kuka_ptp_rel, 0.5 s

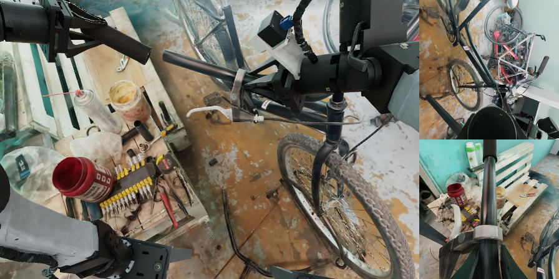R joints 16 92 69 -28 -52 -45, 337 3 455, 15 87 -48, 99 -17 0, 25. L joints 29 98 94 -67 50 -22, 382 297 499, 56 -57 -61, 40 -46 79, 35. Camera 58 2 827, 38 14 -91, 18 -98 -8

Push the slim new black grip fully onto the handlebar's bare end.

R: GRIP(0.0)
L: PTP_REL {A1 -0.46, A2 -0.70, A3 -1.12, A4 1.06, A5 0.10, A6 -1.00}
L: GRIP(0.0)
